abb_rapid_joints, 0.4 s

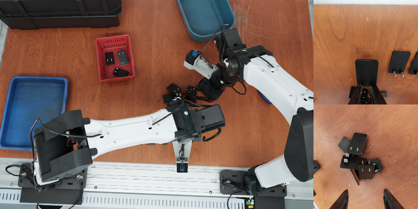R joints 20 97 63 -49 -22 -30, 274 -138 66, -4 39 -92, 77 -57 -28, 52. L joints -71 115 85 -51 -5 108, 145 -80 59, 12 -12 -98, -1 99 -13, 15. Camera 8 4 855, 26 -1 -96, 4 -100 2
T_ROB_R: MoveAbsJ [19.8,97.3,62.6,-49.2,-21.9,-30.1], vmax, fine, tool0;
T_ROB_R: g_MoveTo 52.1;
T_ROB_L: MoveAbsJ [-71.2,114.6,85.1,-51.3,-4.8,107.9], vmax, fine, tool0;
T_ROB_L: g_MoveTo 14.7;

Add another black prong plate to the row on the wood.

T_ROB_R: g_MoveTo 52.0;
T_ROB_L: MoveAbsJ [-70.9,116.3,82.1,-48.7,-5.8,109.1], vmax, fine, tool0;
T_ROB_L: g_MoveTo 8.9;
